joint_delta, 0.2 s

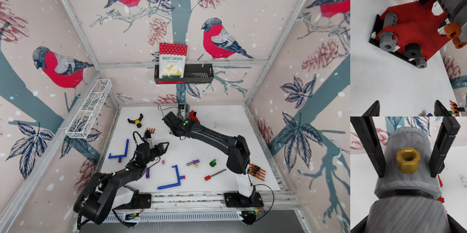R joints 53 118 109 -47 48 45, 405 19 227, 81 -15 -56, -16 -99 3, 78. L joints -23 70 13 36 18 -47, 292 134 123, 71 -61 -35, -17 -63 75, 60. Camera -124 54 897, 64 1 -77, -1 -100 -2

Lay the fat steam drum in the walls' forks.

R486477447567529494486
